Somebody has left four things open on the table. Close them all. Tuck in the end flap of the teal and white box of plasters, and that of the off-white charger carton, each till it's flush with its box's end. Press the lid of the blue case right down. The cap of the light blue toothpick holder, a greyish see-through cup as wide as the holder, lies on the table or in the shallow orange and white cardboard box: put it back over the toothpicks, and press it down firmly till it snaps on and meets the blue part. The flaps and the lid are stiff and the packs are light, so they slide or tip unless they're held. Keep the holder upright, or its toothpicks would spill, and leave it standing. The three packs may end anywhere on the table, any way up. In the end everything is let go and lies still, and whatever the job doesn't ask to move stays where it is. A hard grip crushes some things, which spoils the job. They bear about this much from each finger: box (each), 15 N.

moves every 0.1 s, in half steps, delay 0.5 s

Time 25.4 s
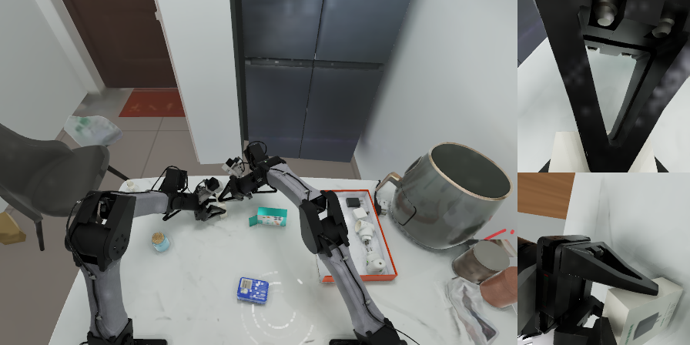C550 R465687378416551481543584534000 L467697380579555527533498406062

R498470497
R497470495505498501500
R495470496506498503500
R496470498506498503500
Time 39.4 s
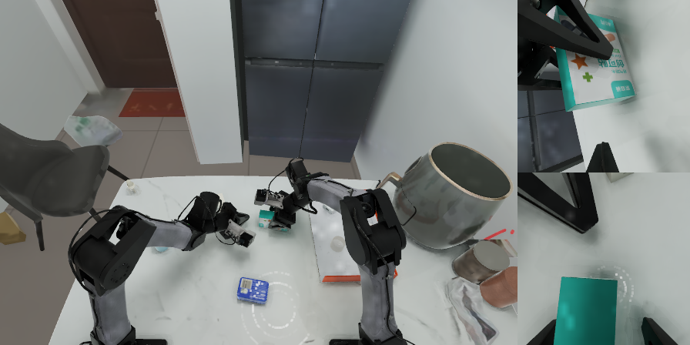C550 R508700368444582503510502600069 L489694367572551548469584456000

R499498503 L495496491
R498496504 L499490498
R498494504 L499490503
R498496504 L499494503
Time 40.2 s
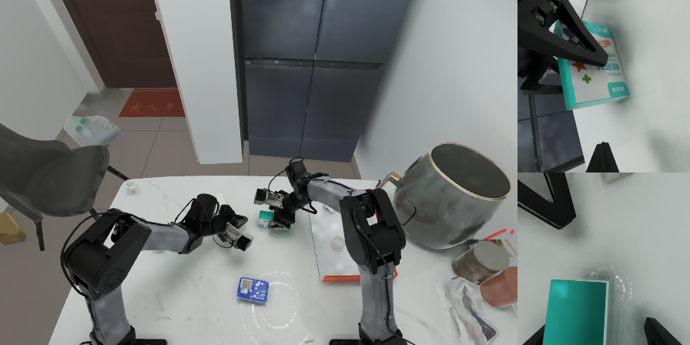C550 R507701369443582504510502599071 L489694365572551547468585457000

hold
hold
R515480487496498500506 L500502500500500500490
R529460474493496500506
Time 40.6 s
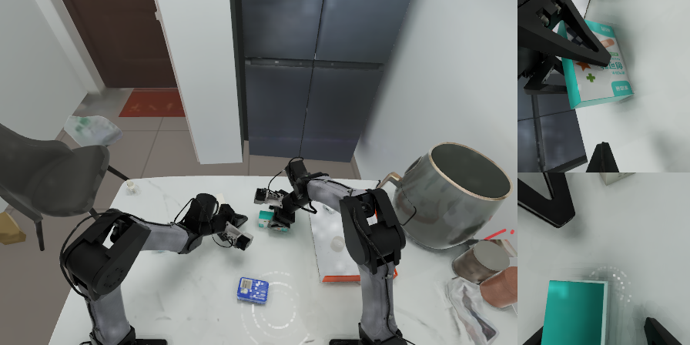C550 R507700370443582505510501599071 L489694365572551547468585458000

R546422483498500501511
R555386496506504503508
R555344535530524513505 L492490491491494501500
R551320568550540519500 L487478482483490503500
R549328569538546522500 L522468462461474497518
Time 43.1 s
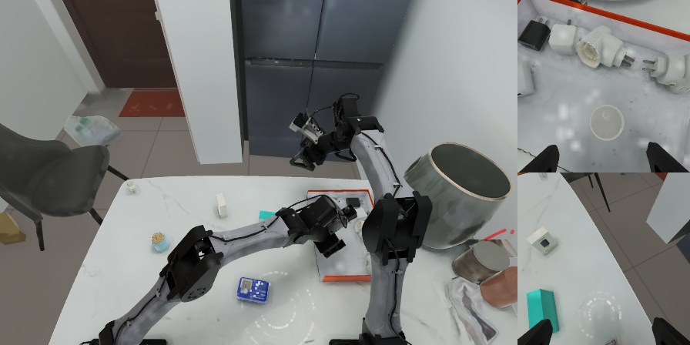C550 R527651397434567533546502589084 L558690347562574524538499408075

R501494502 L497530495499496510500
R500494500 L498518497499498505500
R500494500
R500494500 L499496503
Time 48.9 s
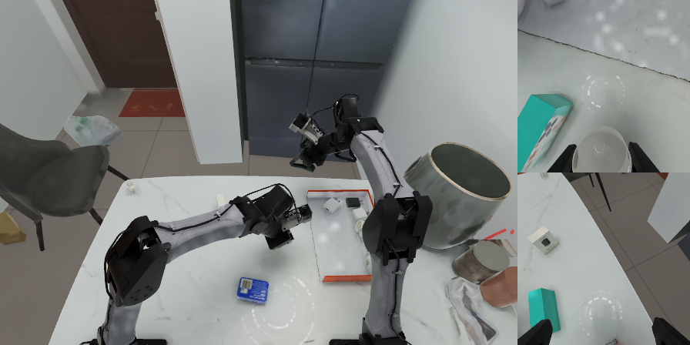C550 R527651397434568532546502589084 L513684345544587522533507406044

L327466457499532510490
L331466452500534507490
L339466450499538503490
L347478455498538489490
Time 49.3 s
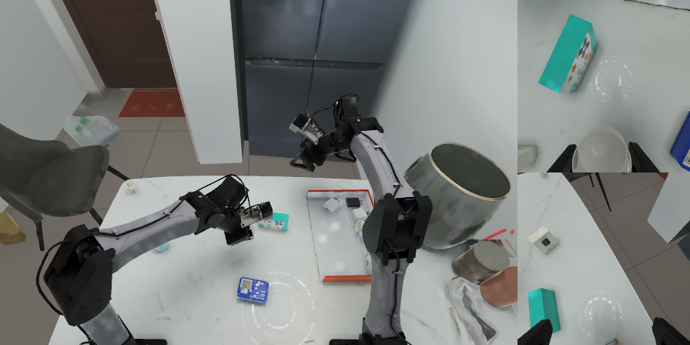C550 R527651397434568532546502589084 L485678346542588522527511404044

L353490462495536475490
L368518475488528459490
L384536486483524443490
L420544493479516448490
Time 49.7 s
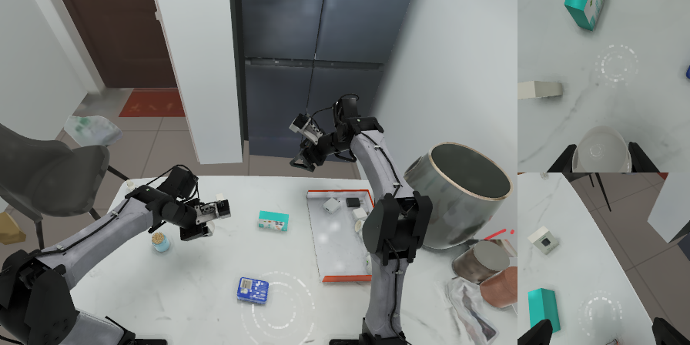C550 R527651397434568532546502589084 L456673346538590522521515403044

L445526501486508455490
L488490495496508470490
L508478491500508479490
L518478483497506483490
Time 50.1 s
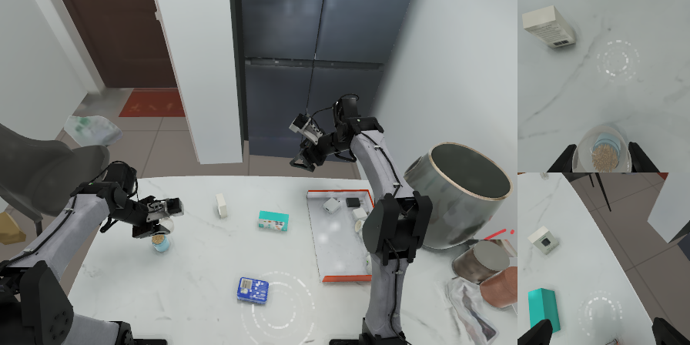C550 R527651397434568532546502589084 L424679347550585515520505402044

L518478483495504484490
L518478483494502482490
L516478484494502482490
L514482485494500485490
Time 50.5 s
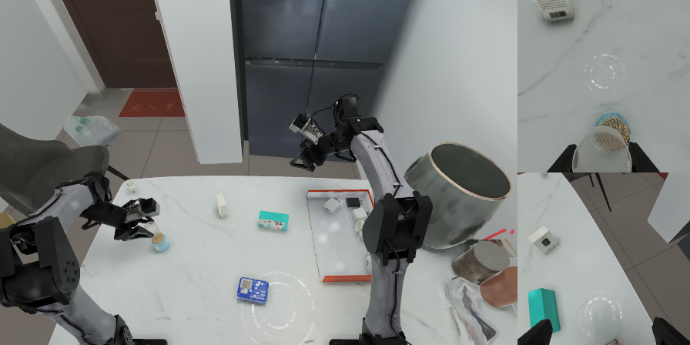C550 R527651397434568532546502589084 L418683349558581512518502402044

L512488489496500489490
L508492491496500493490
L504496495
hold
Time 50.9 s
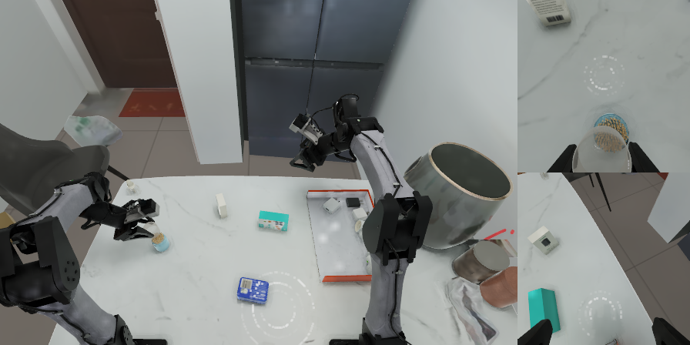C550 R527651397434568532546502589084 L418682348560579511516502401044

hold
hold
hold
hold
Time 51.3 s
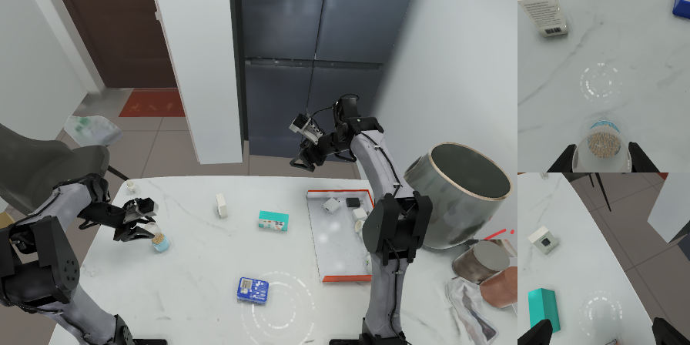C550 R527651397434568532546502589084 L420680347564576509516499401044

L500510504502500503490
L503516510503498505490
L503528510503500505490
L502540508505500504490
L502550503
L503556501
L501552502500500504490
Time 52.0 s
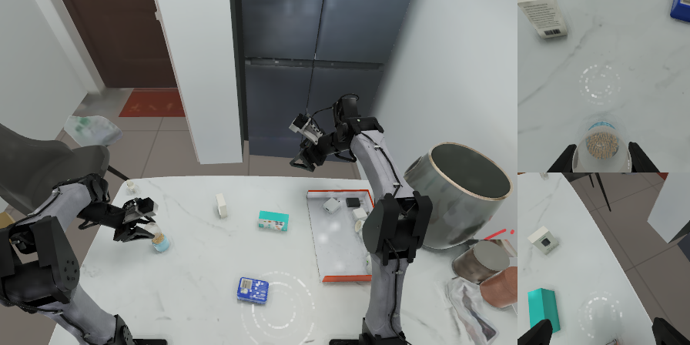C550 R527651397434568532546502589084 L420680347564576510516499401044

L499552503501500506490
L491558496496500514490
L482568489492502518490
L473580481487502526490
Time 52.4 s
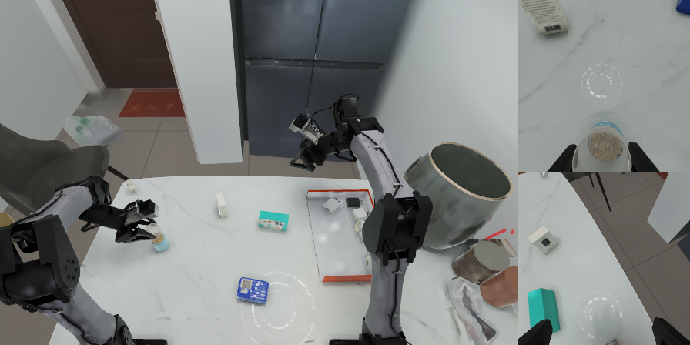C550 R527651397434568532546502589084 L420685347564576510516499401044

L466588473486504531490
L465600463481504534490
L460616451474506536490
L461606453474506536490
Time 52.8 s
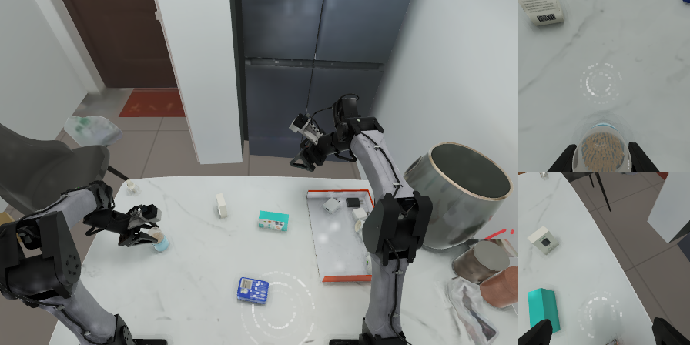C550 R527651397434568532546502589084 L419690347563577509516499401044

L462604455474506536490
L481570467482504522490
L499540478487500510490
L506518487493500504490
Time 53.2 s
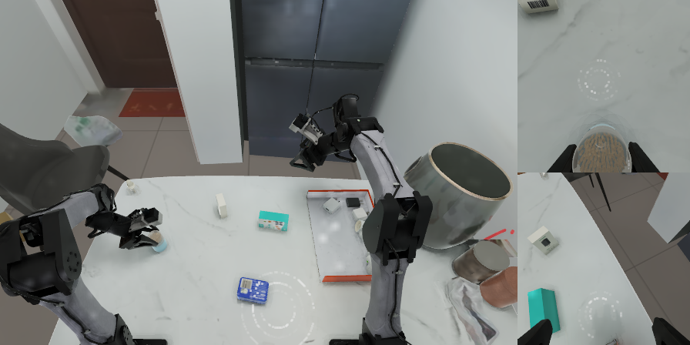C550 R527651397434568532546502589084 L419693347563578509516498401044

L511498496499498498490
L511498498502498499490
L510500501
L510500501502500499533
L510500501502500499533
L510500501502500499522
L510500501
L509500499
L507500500
L505482493497500499500
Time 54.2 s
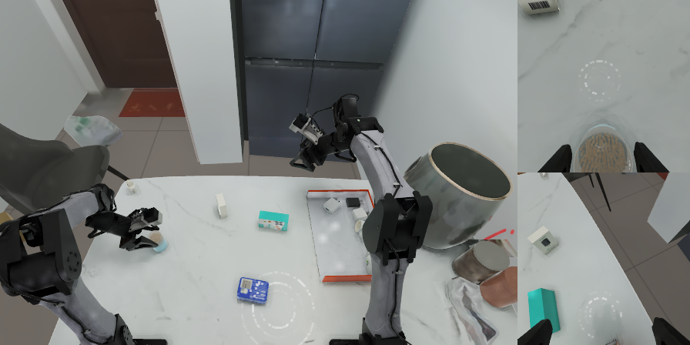C550 R527651397434568532546502589084 L419692347563577509517498401075

L503462485495500499500
L500438484
L495414487
L488410500504500502500
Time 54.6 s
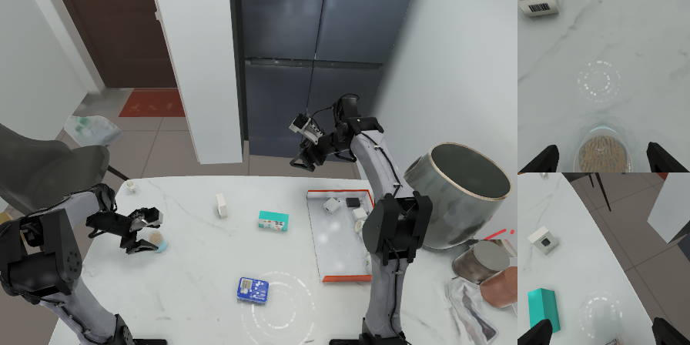C550 R527651397434568532546502589084 L420692347563577509516498401075

L488420503506500503500
L490448494
L492468491
L491478489
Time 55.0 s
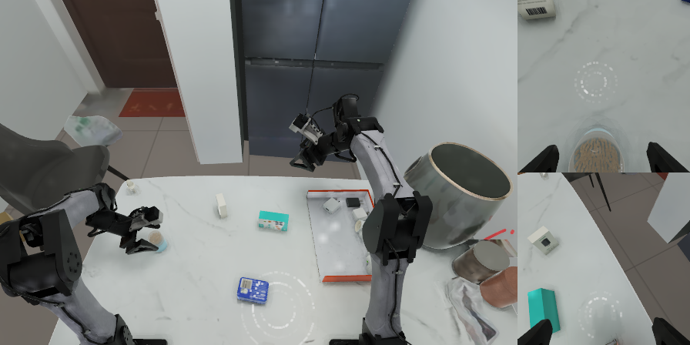C550 R527651397434568532546502589084 L420688346564577507516496401075

L492480493
L492480493
L491480496
L493482495
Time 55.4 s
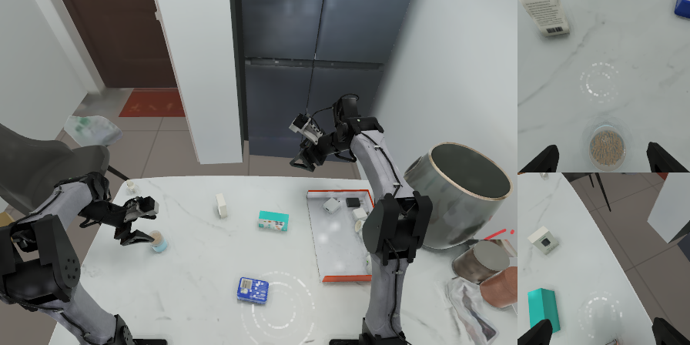C550 R527651397434568532546502589084 L420680348563577509516498401075

L495488499
L498496497
hold
hold
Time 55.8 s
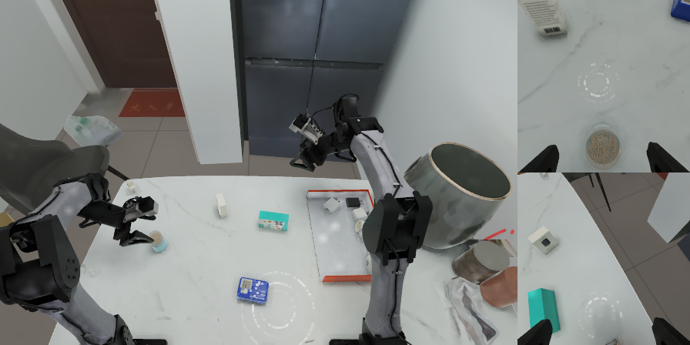C550 R527651397434568532546502589084 L419679347564577509517497401075

hold
hold
hold
hold
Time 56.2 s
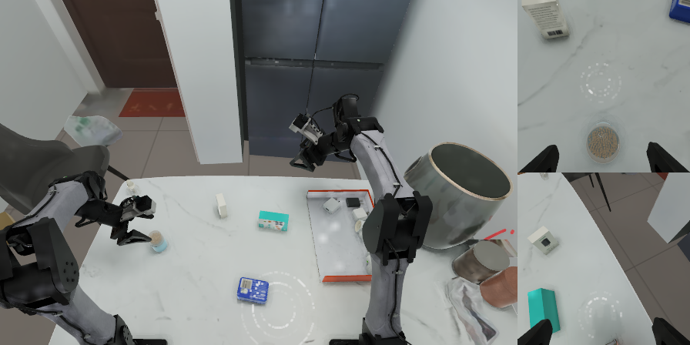C550 R527651397434568532546502589084 L419677347563577509516499401075

hold
hold
hold
hold
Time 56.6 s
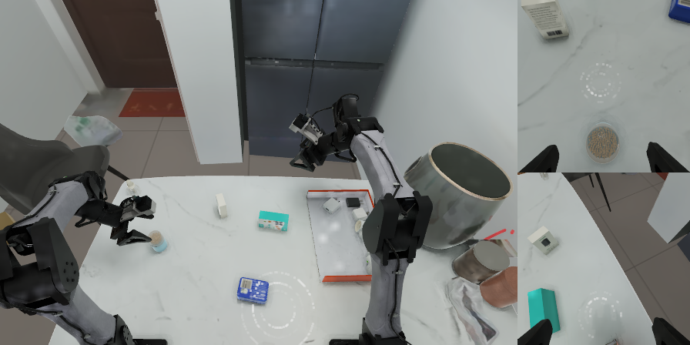C550 R527651397434568532546502589084 L419677347563577509516499401075

hold
hold
hold
hold
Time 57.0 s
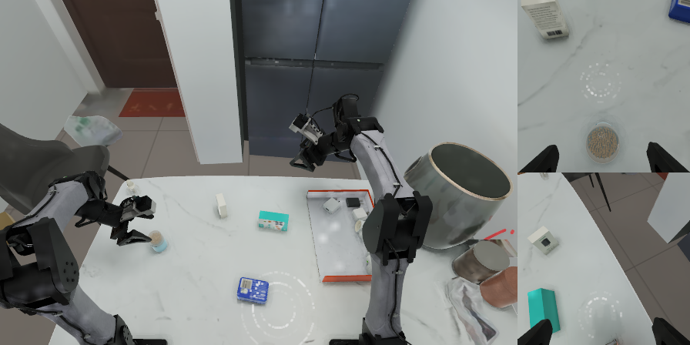C550 R527651397434568532546502589084 L419677347563577509516499401075

hold
hold
hold
hold
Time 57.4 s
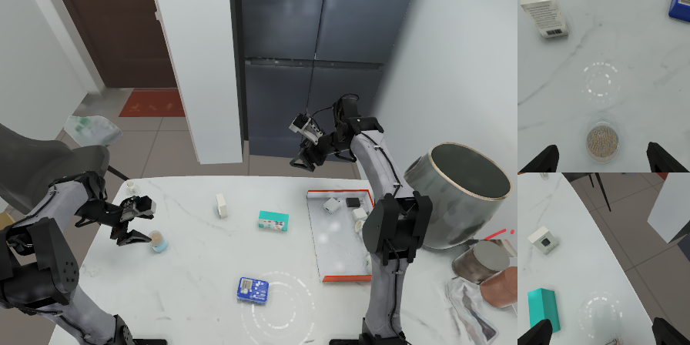C550 R527651397434568532546502589084 L419678347563577509516499401075

done
